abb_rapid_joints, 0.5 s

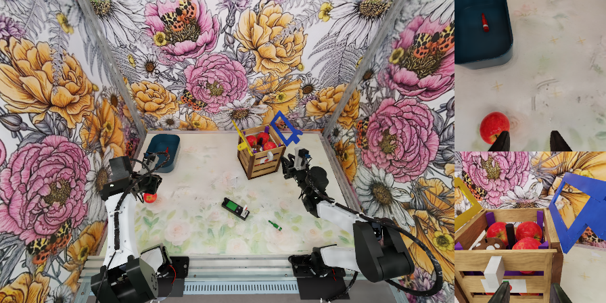R joints 9 74 27 44 -11 4, 387 -206 214, 94 35 -6, 34 -94 -7, 36. L joints 22 61 58 -51 23 29, 278 346 203, 64 -18 -75, -26 -97 1, 36. Camera -138 63 879, 64 -1 -77, 0 -100 1
T_ROB_R: MoveAbsJ [9.5,74.5,27.0,44.2,-10.5,3.6], vmax, fine, tool0;
T_ROB_R: g_MoveTo 35.7;
T_ROB_L: MoveAbsJ [21.6,61.2,57.7,-51.1,23.3,29.0], vmax, fine, tool0;
T_ROB_L: g_MoveTo 35.9;

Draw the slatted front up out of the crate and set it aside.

T_ROB_R: MoveAbsJ [19.1,78.5,24.0,51.8,1.6,1.3], vmax, fine, tool0;
T_ROB_R: g_MoveTo 35.8;
T_ROB_L: g_MoveTo 36.3;
